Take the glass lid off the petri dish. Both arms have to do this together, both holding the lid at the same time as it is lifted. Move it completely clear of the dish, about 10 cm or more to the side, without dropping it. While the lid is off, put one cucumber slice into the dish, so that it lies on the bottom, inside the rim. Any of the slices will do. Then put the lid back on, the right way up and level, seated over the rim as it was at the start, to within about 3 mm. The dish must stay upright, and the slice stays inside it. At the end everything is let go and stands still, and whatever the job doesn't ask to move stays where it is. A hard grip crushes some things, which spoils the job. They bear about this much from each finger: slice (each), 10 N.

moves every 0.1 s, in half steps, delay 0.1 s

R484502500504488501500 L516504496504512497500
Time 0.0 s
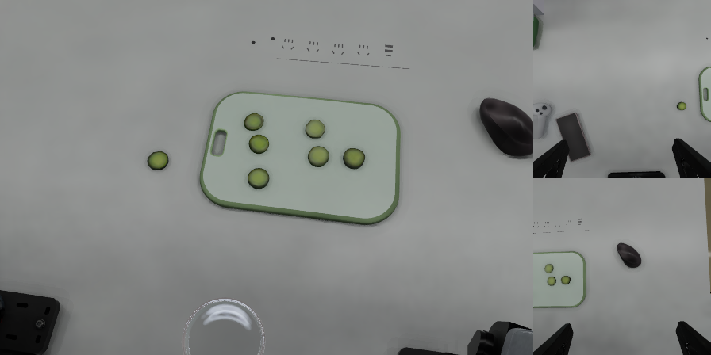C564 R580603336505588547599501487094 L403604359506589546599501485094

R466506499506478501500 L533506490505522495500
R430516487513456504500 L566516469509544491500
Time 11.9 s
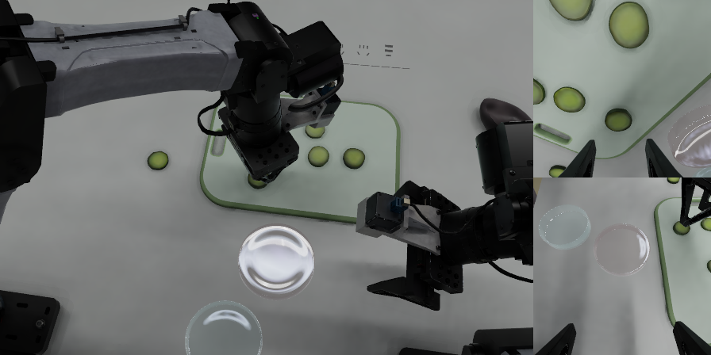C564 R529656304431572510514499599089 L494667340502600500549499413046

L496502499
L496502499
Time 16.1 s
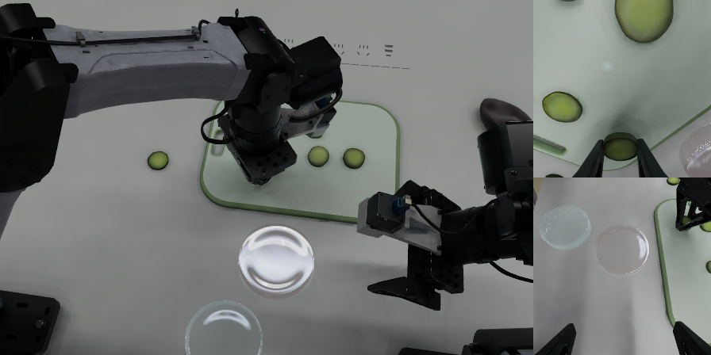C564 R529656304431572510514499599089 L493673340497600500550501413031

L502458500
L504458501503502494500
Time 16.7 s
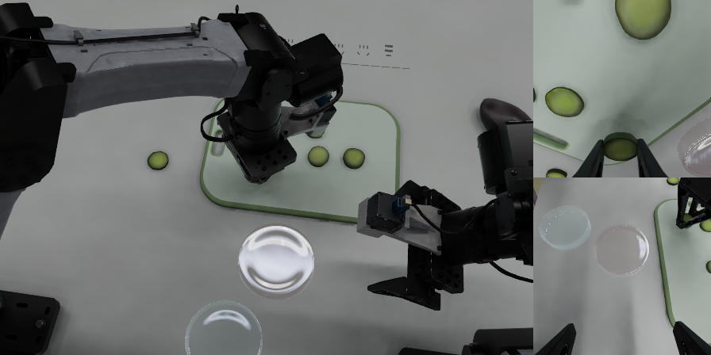C564 R529656304431572510514499599089 L492671340496600499550501414031

L504470501503500494500
L502478500
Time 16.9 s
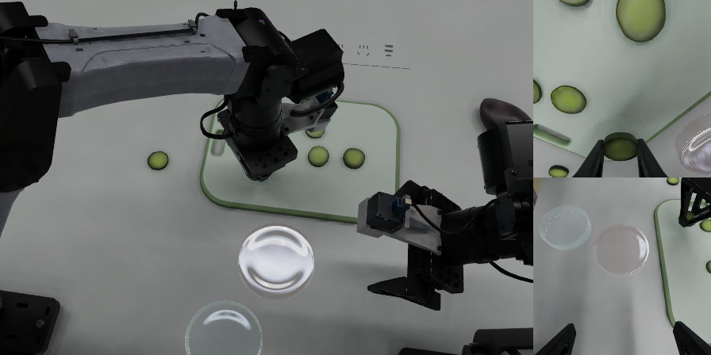C564 R529656304431572510514499599089 L493669340498600500550501414031

L502490500
hold
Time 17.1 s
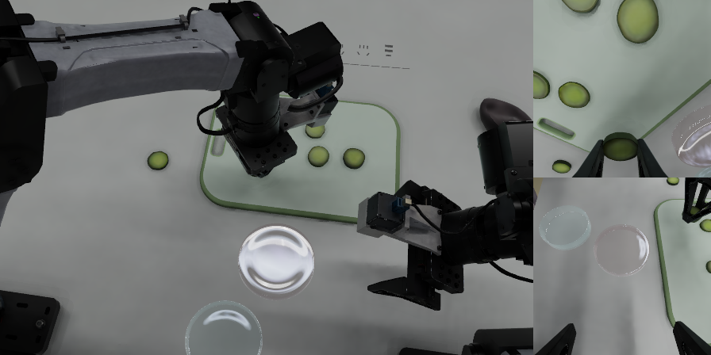C564 R529656304431572510514499599089 L493667340499600501550501414031

L500506500
L500506500
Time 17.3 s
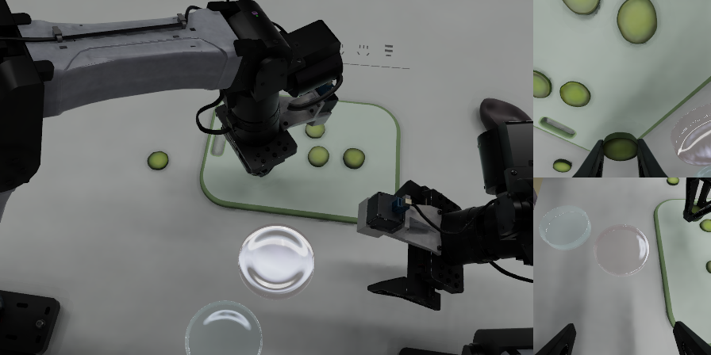C564 R529656304431572510514499599089 L493667340500600501550501414031

L500506500
L500506500
L500506500
L500506500
L500506500
L500504500
L500506500
L501510480500502500500
L503516459
L494516424500506500500
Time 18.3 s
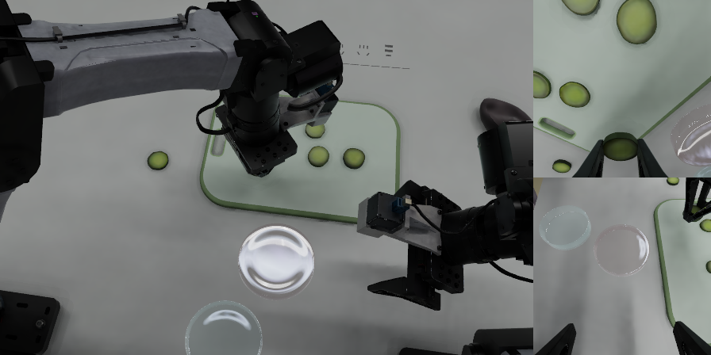C564 R529656304431572510514499599089 L493667340500600501550501414031

L490502396499508496500
L488484377501510492500
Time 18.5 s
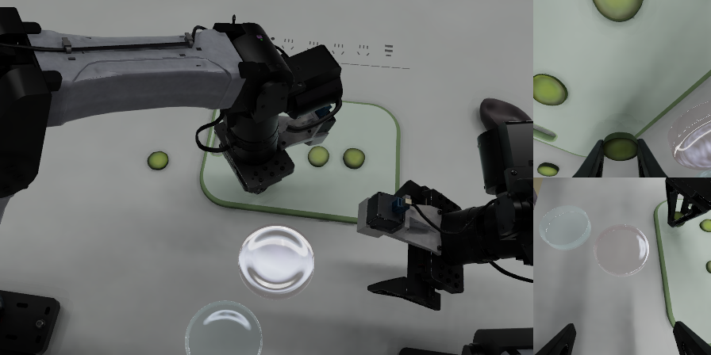C564 R529656304431572510514499599089 L491671333496600499548501412031

L489474370503510490500
L485478369503510492500
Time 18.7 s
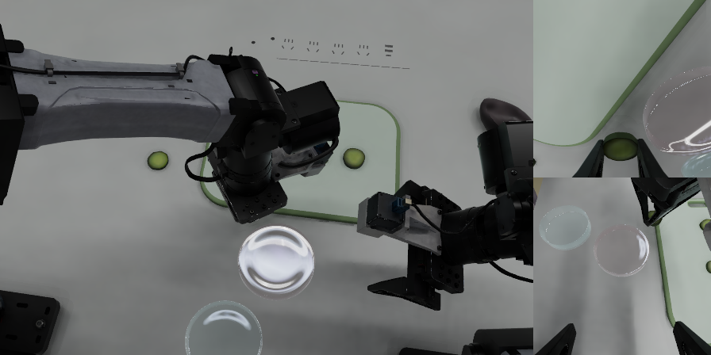C564 R529656304431572510514499599089 L489670322497600499544501410031

L480488365501510494500
L476494366499510496500
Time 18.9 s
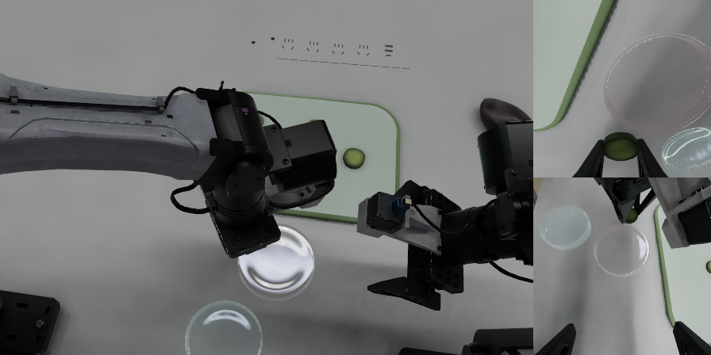C564 R529656304431572510514499599089 L487668311498600500539501408031

L476494368499508496500
L481510373499510496500
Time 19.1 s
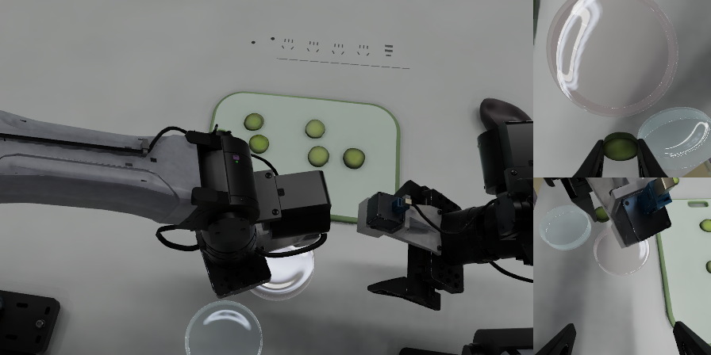C564 R529656304431572510514499599089 L486668302498600500535501406031

L484526381500510498500
L488550423500506498500
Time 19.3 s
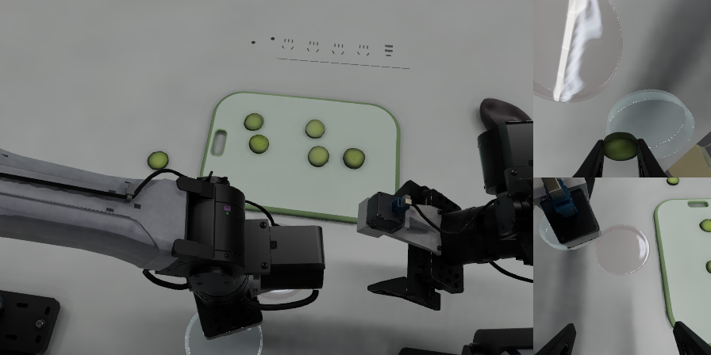C564 R529656304431572510514499599089 L483669288498600500528500404031

L495566460500502498500
L491566493502498502500
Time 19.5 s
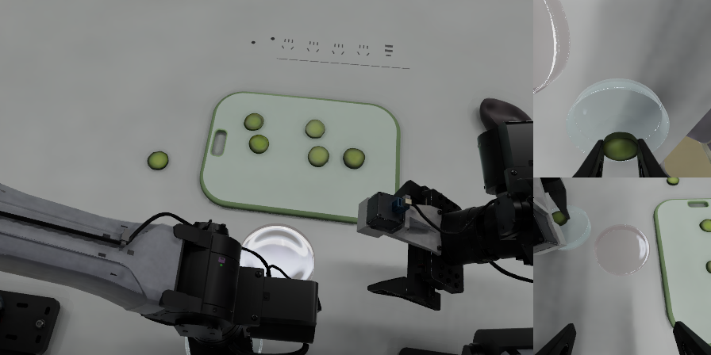C564 R529656304431572510514499599089 L482672280498600499524499403031

L486560504503496506500
L497526510504496499512
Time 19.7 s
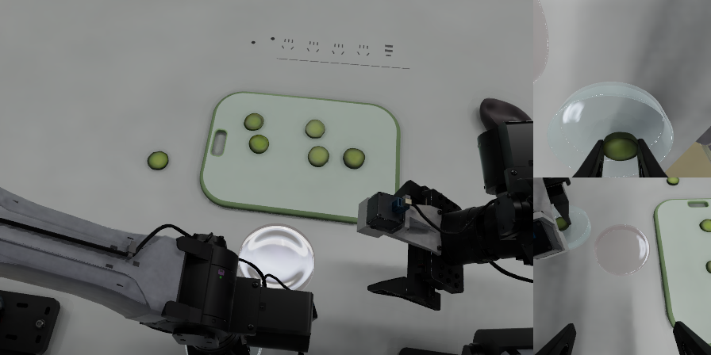C564 R529656304431572510514499599089 L481676280498600499524499403031

L511496519503496494512
L508492517503496496507
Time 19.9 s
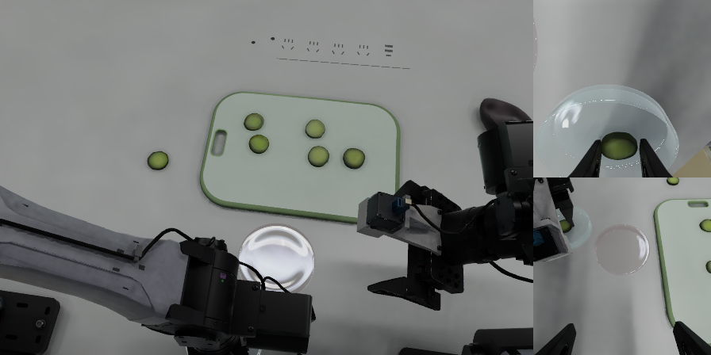C564 R529656304431572510514499599089 L481677280498600498524499403039

L506494517503496496500
L506494513
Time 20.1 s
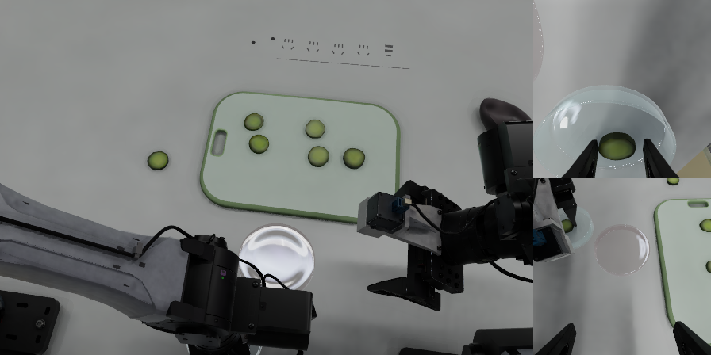C564 R529656304431572510514499599089 L482677280498600498525499403042

L505494509
L503494510
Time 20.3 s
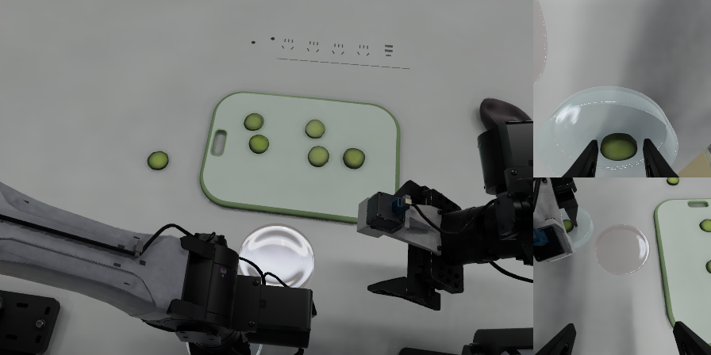C564 R529656304431572510514499599089 L482677281499600498526499403042

L503494510
L503494510
L503494508
L501498506
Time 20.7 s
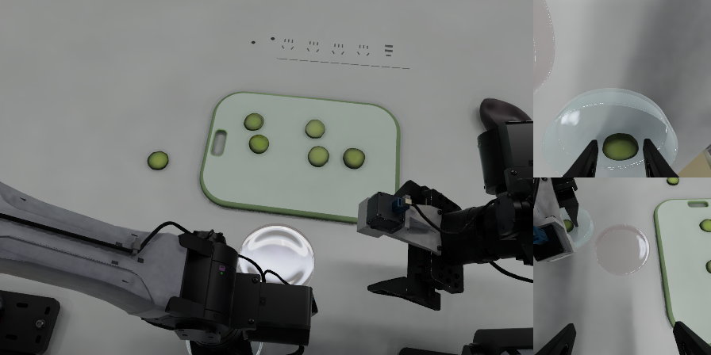C564 R529656304431572510514499599089 L482677281500600499526499403042

L498500502
hold
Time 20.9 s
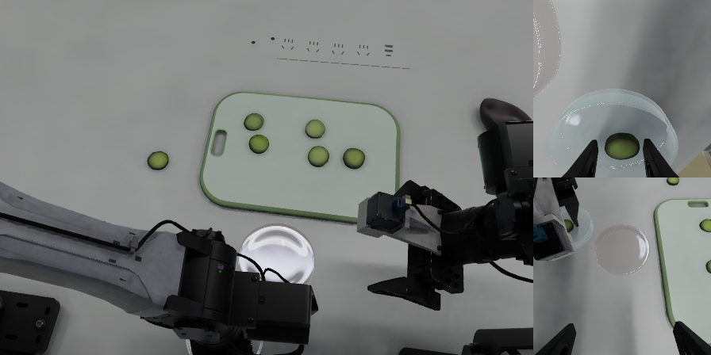C564 R529656304431572510514499599089 L483676282500600500526499403042

hold
hold
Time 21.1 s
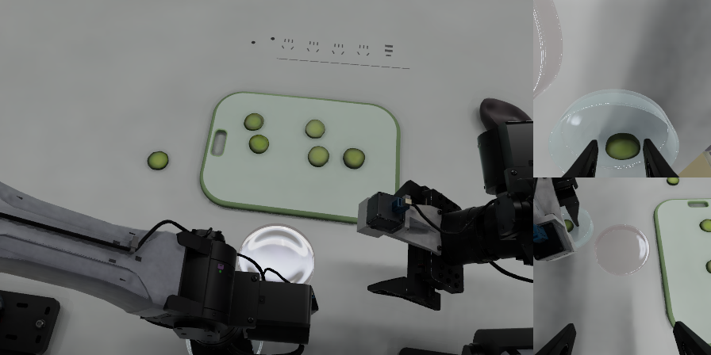C564 R529656304431572510514499599089 L483676282501600500526500403042

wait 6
L490488501501502504500
R500500502 L482476500501504508500
R495500509502504500500 L495442507501512494500
R492500515502506500500 L512412513501518480500
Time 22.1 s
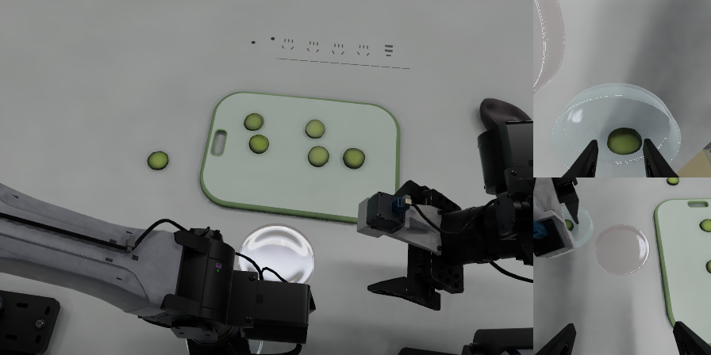C564 R529656304431572510514499599089 L481675282499600500525500403042

R476504519502508500500 L542408541503534445516
R462508521502510500500 L561420566504546421516
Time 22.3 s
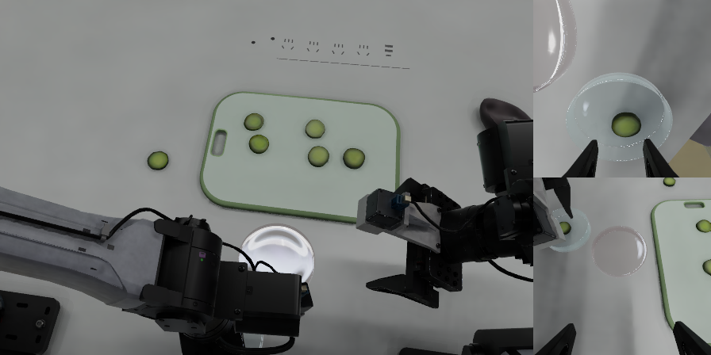C564 R529656305431571512515499599089 L481671282502600500523499403042

R452512518502508500500 L554448584506552412522
R450518519500510500500 L551462582508558410514
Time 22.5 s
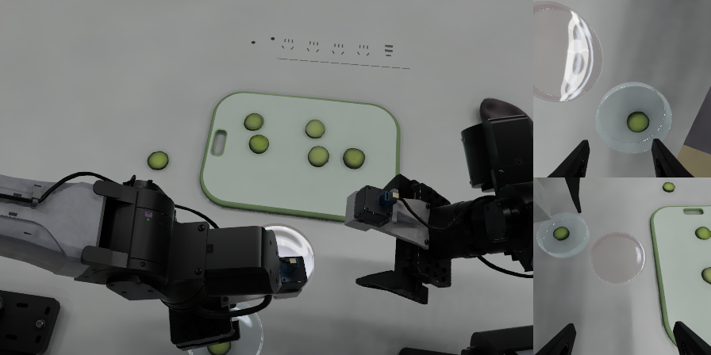C564 R525655306431571512514497599089 L483663290525597500514496401061

R449518523502508502500 L557464579512558408520
R447518527504508503500 L561454581513554403513
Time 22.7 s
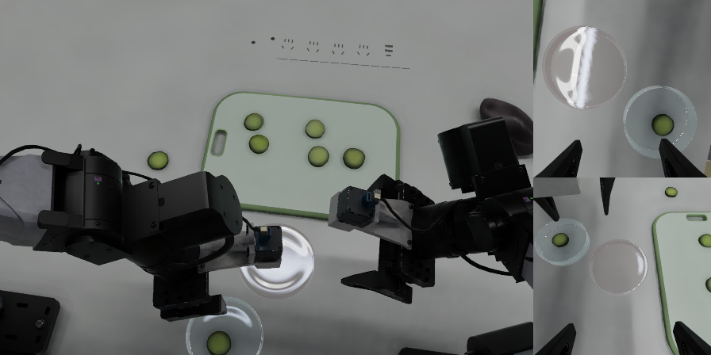C564 R520656306430571512514497599089 L482663299541591498504496400074

R455538524506506503500 L557480565512542422512
R464562517504504501500 L551508548510530440506
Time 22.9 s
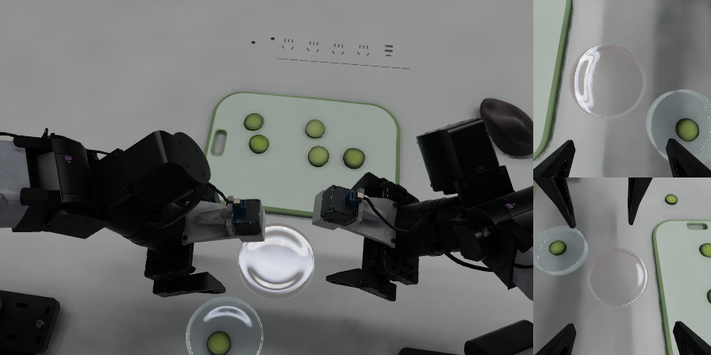C564 R516656307429570513513496599089 L483663307557582496497497400085

R482570504500504498500 L536528515506522467500
R493560495497502496500 L520540495498514486500
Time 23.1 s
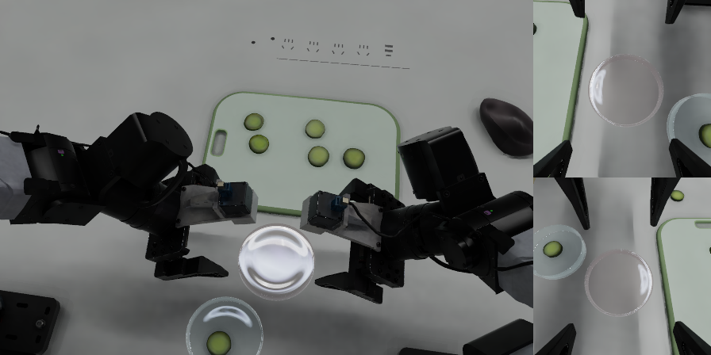C564 R514662306430571511513498599089 L484666311565576495493500400089

R498532500 L519518491499510490500
R497516504 L522500495499508490500
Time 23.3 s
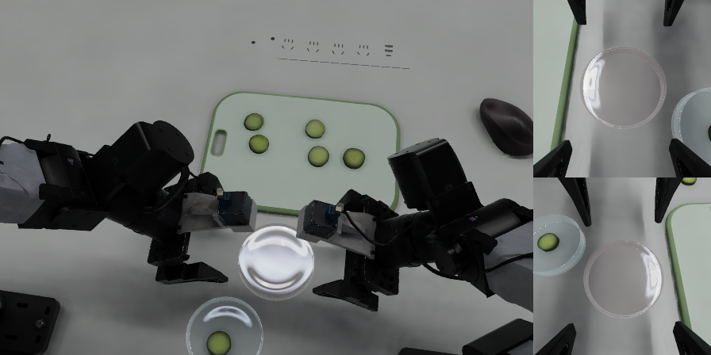C564 R514667306431572509514500599089 L483670311565575493491499400089

R499510504 L522494495499508490500
R500512500 L520496495499508492500
